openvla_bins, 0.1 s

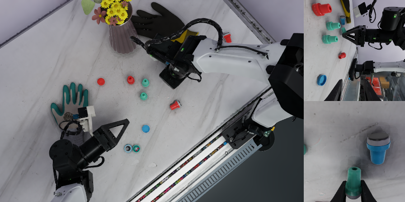R 73 -85 775, -7 10 99, 68 -72 12, 24. L -82 69 669, 76 -59 29, 21 -20 -96, 36. Camera 773, 0 -18 -98

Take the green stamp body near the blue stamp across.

122 133 116 126 118 105 34 128 128 128 128 128 128 97
